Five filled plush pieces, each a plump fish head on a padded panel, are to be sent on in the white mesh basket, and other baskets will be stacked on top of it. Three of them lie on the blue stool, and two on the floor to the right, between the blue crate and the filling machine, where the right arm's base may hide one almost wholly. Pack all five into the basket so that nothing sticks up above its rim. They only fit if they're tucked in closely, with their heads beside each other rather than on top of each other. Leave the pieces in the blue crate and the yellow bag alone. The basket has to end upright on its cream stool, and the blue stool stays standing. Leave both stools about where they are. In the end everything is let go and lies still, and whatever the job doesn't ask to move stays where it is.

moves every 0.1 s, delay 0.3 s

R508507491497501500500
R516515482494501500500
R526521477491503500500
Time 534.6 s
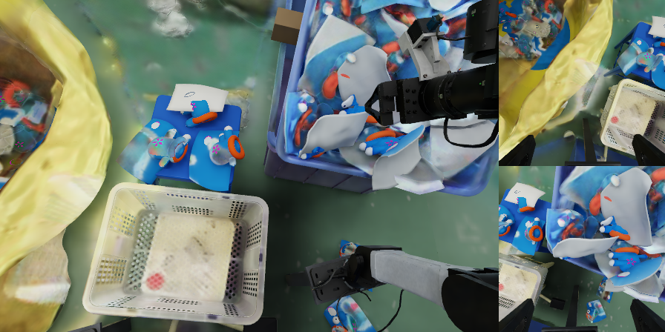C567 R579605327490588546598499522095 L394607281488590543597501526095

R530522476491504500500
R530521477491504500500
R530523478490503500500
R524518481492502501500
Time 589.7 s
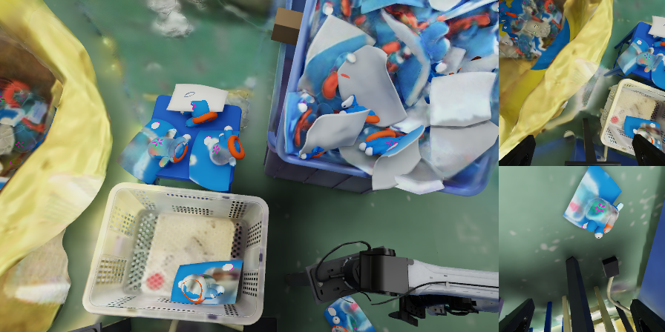C567 R643742239478597487467480408094 L394607281488590543597501526095

R485531486495503501500
R484540484494504501500
R482530488496503502500
R479530489496502503500
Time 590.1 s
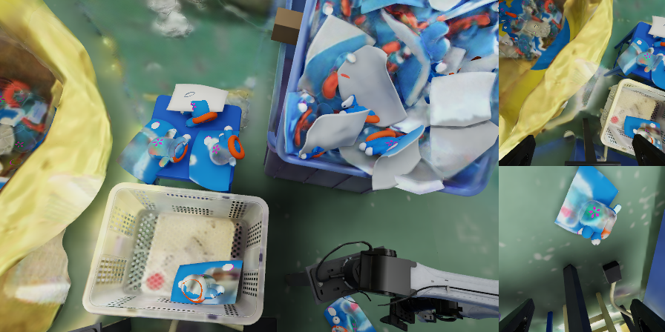C567 R641752234478596485462477410094 L394607281488590543597501526095

R481531488496502501500
R480538486495501501500
R473540487496502503500
R471540488496501503500
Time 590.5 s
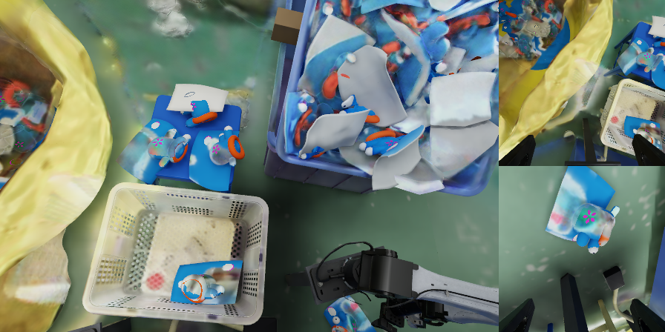C567 R639762230478596482457474413094 L394607281488590543597501526095

R475532491497500503500
R475530494498499504500
R475528496499499505500
R475523498500499506500
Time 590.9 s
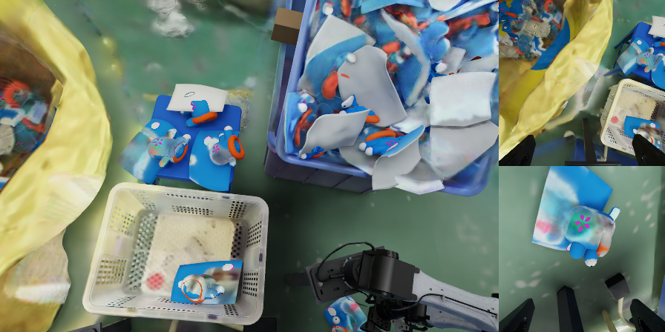C567 R634775225479596480453472417094 L394607281488590543597501526095

R474522500501499506500
R476519501501498506500
R478518501501498505500
R483513500500498504500
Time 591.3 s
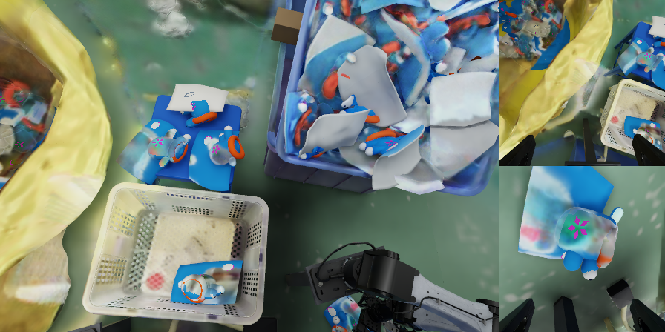C567 R631784223478595479451470418094 L394607281488590543597501526095

R488507499500499503500
R492504499500499503500
R493503499500499502500
R492503500500499503500
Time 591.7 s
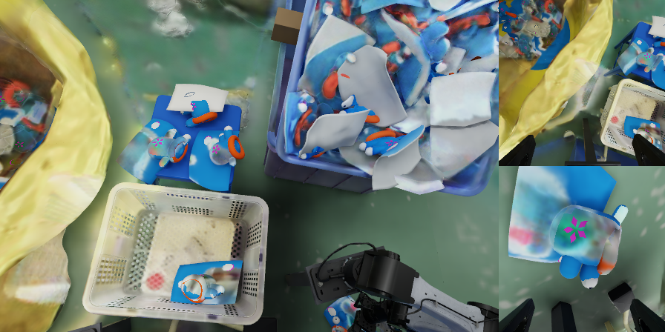C567 R630788221478595479451470418094 L394607281488590543597501526095

R490503500500499503500
R491503500500499503500
R488503502500499504500
R486503503500498504500
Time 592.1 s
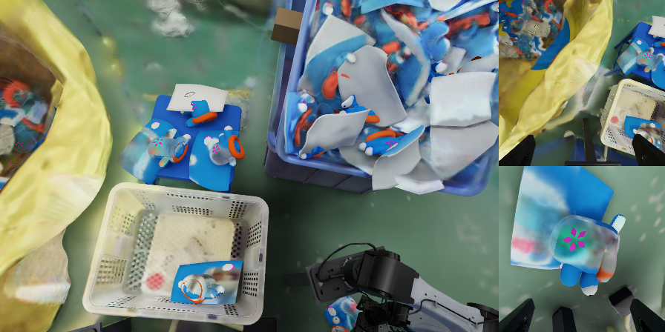C567 R632789220480595478450471419094 L394607281488590543597501526095

R484503505501498505500
R484503505501498505500
R484503505501498505500
R483503506501498505500
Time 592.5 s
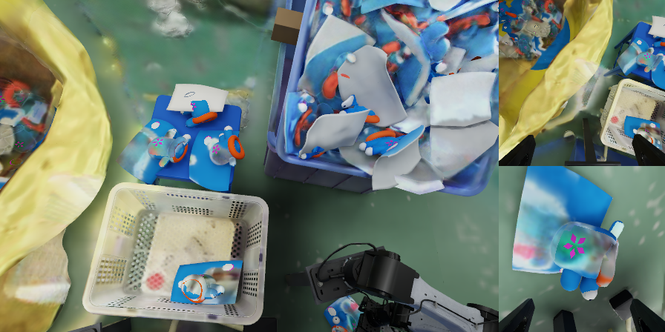C567 R634789219481596477449471419094 L394607281488590543597501526095

R484502505501499505500
R488501504501499504500
R492500503
R496500502
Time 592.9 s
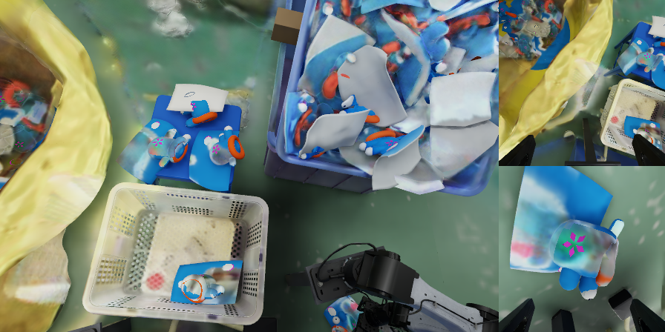C567 R633789219480595477450470419094 L394607281488590543597501526095

R497500501
hold
hold
hold
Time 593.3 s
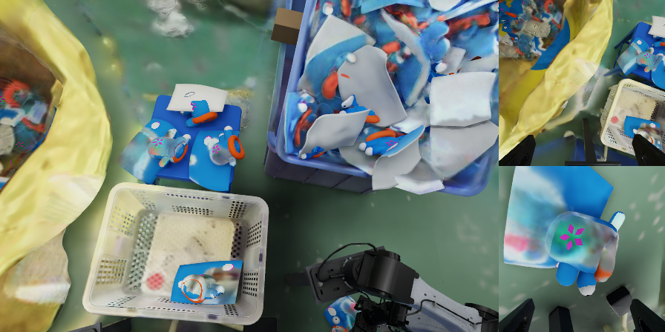C567 R631789220478595477451469418094 L394607281488590543597501526095

hold
R497506501500501499500
R495512502501501498500
R492519501
R493522499501501498500
R498522496
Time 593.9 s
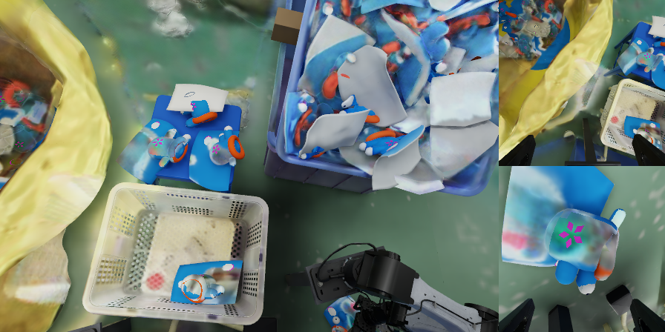C567 R629790220477595478452469418094 L394607281488590543597501526095

R502520495500501498500
R504516495
R505513495
R504510496
